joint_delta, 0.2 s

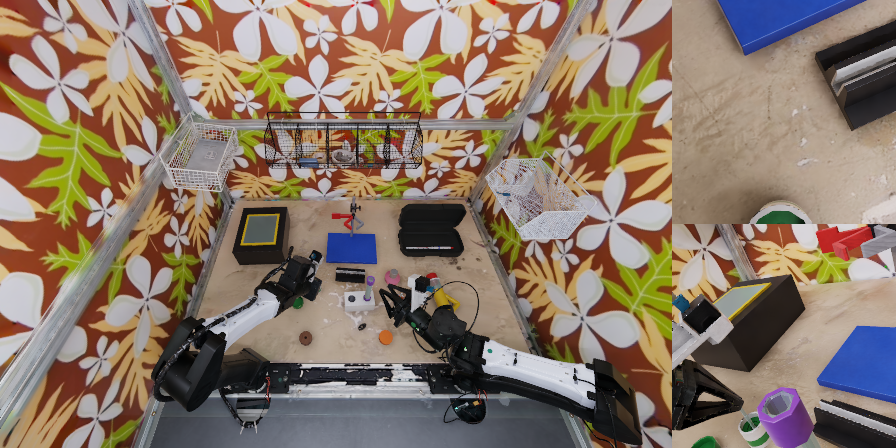R joints 61 40 11 24 22 25, 195 -79 197, 77 63 -9, 56 -73 -39, 36. L joints -29 73 34 -10 0 0, 287 144 76, 56 -32 -76, -50 -87 0, 4. Camera -125 60 896, 63 1 -78, 0 -100 -1

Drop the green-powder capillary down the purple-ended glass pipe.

R515448517445543783494 L500470546430502494498
